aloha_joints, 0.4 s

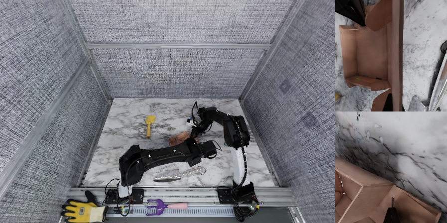R joints 16 132 98 -66 -39 -18, 348 -95 13, -32 55 -77, 38 -67 -64, 0. L joints -71 108 91 -62 -22 -3, 188 -52 124, 42 -5 -91, -83 -42 -36, 2. Camera -124 72 881, 64 0 -77, 0 -100 0
[-1.239, 1.883, 1.585, -1.074, -0.384, -0.054, 0.02, 0.276, 2.312, 1.705, -1.157, -0.673, -0.311, 0.00]

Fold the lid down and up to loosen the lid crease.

[-1.297, 1.937, 1.588, -1.062, -0.589, -0.122, 0.00, 0.267, 2.313, 1.691, -1.137, -0.646, -0.304, 0.00]
